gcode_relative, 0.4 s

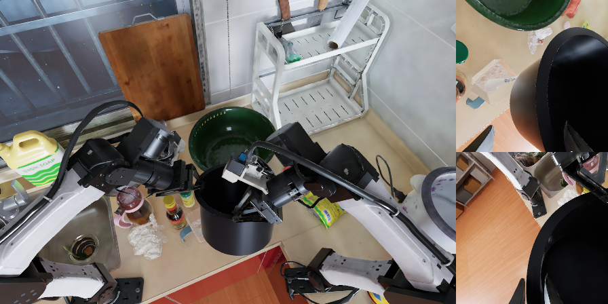R 90 -73 332, -18 77 -61, 87 -17 -47, 16. L 188 38 280, 13 -55 -82, -14 -83 53, 63. Camera -112 -47 875, 55 -2 -83, -5 -100 -1

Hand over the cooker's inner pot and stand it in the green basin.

T1 G91 G1 X0.0 Y0.0 Z0.0 A0.0 B0.0 C0.0 S0.0
T2 G91 G1 X0.3 Y0.4 Z-0.4 A0.0 B0.0 C0.0 S63.3
